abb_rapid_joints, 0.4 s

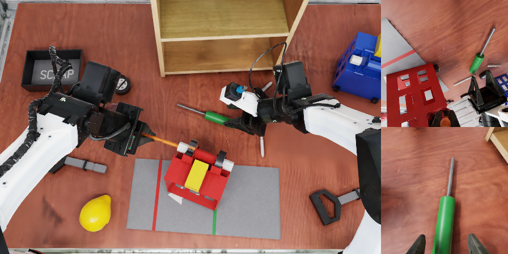R joints 16 113 62 -8 -41 -48, 380 -81 48, 19 74 -64, 97 -25 0, 45. L joints -20 91 63 -42 30 -90, 295 108 125, 10 -57 -81, 89 -32 34, 7. Camera 22 22 855, 37 0 -93, 0 -100 0
T_ROB_R: MoveAbsJ [15.7,112.7,61.8,-7.9,-41.4,-48.1], vmax, fine, tool0;
T_ROB_R: g_MoveTo 45.0;
T_ROB_L: MoveAbsJ [-19.6,90.9,63.1,-42.2,30.1,-90.0], vmax, fine, tool0;
T_ROB_L: g_MoveTo 7.3;

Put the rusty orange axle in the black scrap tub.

T_ROB_R: g_MoveTo 46.0;
T_ROB_L: MoveAbsJ [-11.7,94.2,71.6,-52.1,27.1,-80.3], vmax, fine, tool0;
T_ROB_L: g_MoveTo 0.0;
